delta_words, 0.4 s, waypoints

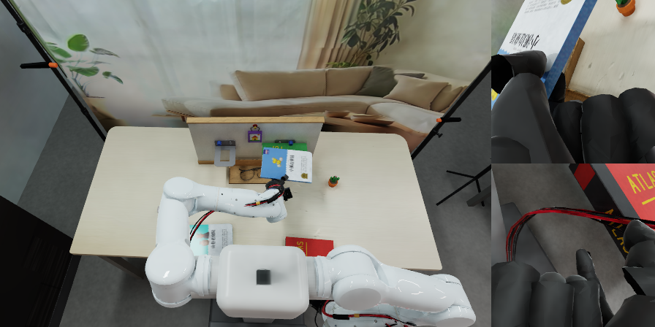R 234 1261 214, -27 21 94, 2 -97 22, 46, tips -16 -125 197, -12 -179 195, -20 -127 109, -5 -129 101, 11 -124 92. L 140 1070 593, 48 -5 87, -2 100 6, 9, tips -17 129 185, -22 148 180, -34 122 110, -15 126 104, -3 128 97. Camera 1277, -2 85 52, 100 2 0

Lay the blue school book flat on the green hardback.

R right 0 tipaway 0 open 4t501500500i501501500 L right 2 down 6 away 12 tipaway 1 ccw 2 close 9t500500500l500500500
